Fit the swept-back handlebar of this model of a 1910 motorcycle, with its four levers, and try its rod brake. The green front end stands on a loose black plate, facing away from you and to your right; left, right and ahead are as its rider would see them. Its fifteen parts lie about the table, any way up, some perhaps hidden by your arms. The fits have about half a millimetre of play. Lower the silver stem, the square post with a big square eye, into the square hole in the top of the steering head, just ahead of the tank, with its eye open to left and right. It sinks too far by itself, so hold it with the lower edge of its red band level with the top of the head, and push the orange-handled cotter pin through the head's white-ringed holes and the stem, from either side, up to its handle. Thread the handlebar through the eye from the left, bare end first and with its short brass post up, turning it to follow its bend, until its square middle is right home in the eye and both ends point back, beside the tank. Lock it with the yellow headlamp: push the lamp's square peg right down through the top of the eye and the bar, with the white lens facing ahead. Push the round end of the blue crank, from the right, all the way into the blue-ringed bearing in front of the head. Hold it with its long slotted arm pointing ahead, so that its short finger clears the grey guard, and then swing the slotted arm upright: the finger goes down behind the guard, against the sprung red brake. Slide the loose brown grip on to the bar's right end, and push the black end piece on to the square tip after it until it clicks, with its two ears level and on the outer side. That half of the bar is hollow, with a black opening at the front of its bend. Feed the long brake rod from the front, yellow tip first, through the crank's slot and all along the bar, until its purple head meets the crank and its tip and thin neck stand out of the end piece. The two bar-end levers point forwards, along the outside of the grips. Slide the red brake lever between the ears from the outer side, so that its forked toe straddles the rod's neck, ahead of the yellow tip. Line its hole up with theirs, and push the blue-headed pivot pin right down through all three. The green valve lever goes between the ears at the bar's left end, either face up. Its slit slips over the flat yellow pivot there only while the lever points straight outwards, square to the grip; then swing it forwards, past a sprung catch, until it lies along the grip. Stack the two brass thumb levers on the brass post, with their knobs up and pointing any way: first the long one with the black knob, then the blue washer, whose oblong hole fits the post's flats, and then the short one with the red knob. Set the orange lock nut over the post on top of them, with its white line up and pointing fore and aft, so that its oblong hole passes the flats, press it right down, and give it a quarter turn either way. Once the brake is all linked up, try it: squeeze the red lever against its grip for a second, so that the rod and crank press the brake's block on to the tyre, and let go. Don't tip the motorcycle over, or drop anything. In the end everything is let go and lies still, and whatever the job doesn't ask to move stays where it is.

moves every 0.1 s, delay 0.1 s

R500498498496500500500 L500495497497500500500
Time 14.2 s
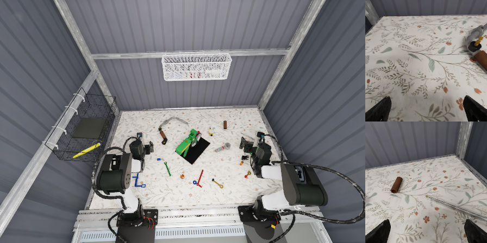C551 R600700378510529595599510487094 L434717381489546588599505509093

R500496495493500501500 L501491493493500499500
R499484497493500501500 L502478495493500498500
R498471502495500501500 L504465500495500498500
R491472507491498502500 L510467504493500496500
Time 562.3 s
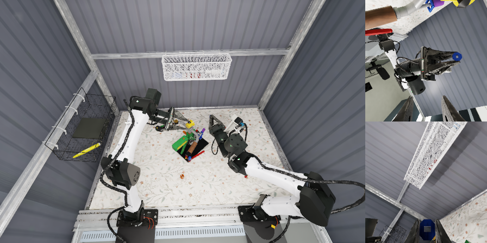C551 R532640369474483595545585527021 L505635355592539493525454585037

R480469469515499522490
R485469471514500521490
R492468473513500521490
R497467476512500520490
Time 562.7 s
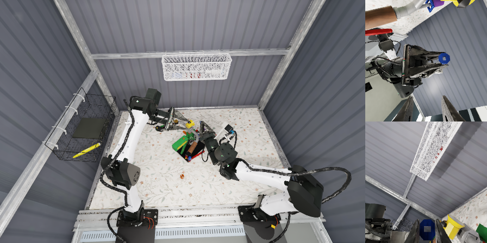C551 R521643363472480594540587530021 L505635355592539493525454585037

R500468478511500520490
R500468480511500519490
R503469484510500517490
R504470485509500516490
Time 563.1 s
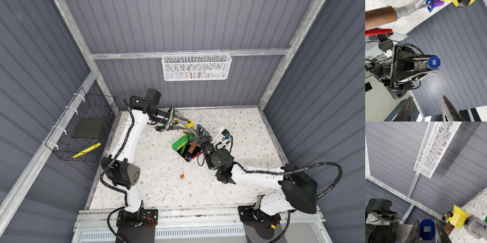C551 R518644359473477594536588532021 L505635355592539493525454585038

R505469486509500516490
R503471485509499516490
R502473485509499515490
R502473485509498515490
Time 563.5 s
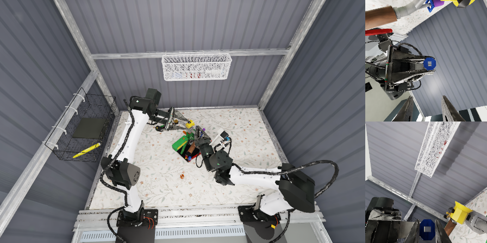C551 R517644358473477594534588532021 L505635355592539493525454585038

R503472485508498515490
R505471487508499515490
R507470489508499514490
R508470491508499514490
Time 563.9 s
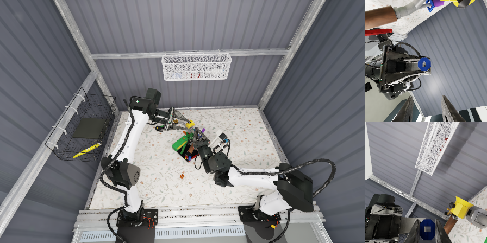C551 R516645356473476593533589532021 L505635355592539493525454585038

R508470491508499514490
R508470491508499514490
R507471491508499513490
R507474492508499512490
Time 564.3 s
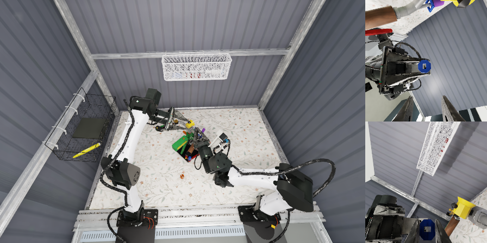C551 R516643355473474593531589534021 L505635355592539493525454585038

R507477494507500511490
R507481496505500509490
R505486497504500507490
R503491498502500504490
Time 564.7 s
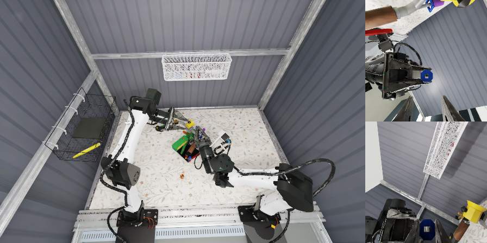C551 R517639354475468591524589538021 L505635355592539493525454585038

R501494499
R500497500
hold
hold
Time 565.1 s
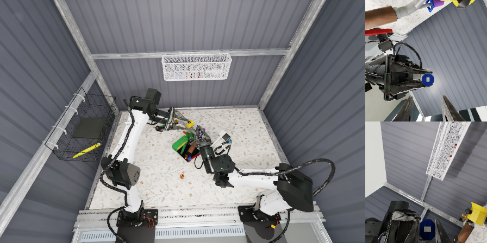C551 R518638354476467591523589539021 L505635355592539493525454585038

L506502502
L513504503501500500500
L518506503
L518505503501500501500
L512501503
